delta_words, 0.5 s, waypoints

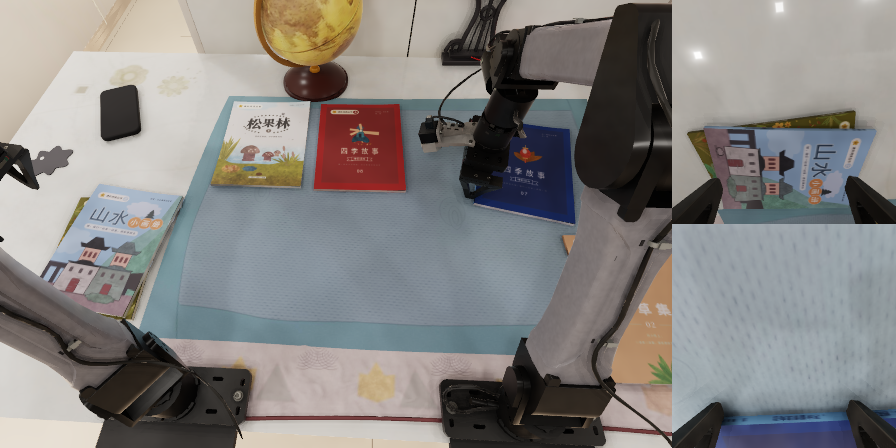R 241 532 427, -1 100 3, 29 -3 96, 92. L -497 440 298, 0 100 1, 16 -1 99, 92. Camera 545, -2 86 51, 100 2 0

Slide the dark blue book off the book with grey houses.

R right 44 up 2 near 19 tipnear 1 ccw 4 tipright 1 open 1 L right 0 open 1
